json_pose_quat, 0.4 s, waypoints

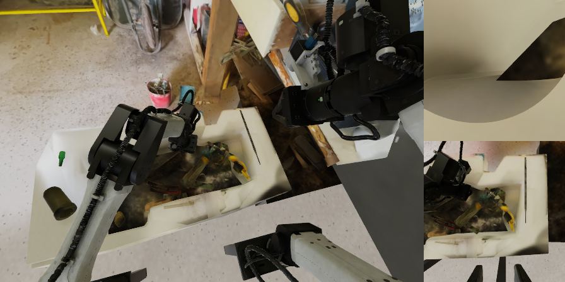R 257 -245 250, 46 8 -89, 1 -100 -9, 27. L 417 -65 -170, 13 -16 -98, -38 -92 10, 46. Camera 53 -6 572, 45 -20 -87, -23 -97 11
{"right": {"position": [0.257, -0.245, 0.250], "rotation": [0.045, -0.971, 0.008, -0.235], "gripper": 0.027}, "left": {"position": [0.417, -0.065, -0.170], "rotation": [0.064, 0.977, -0.189, 0.079], "gripper": 0.046}}

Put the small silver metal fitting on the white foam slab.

{"right": {"position": [0.257, -0.244, 0.250], "rotation": [0.046, -0.971, 0.007, -0.234], "gripper": 0.028}, "left": {"position": [0.416, -0.059, -0.161], "rotation": [0.055, 0.977, -0.190, 0.080], "gripper": 0.033}}
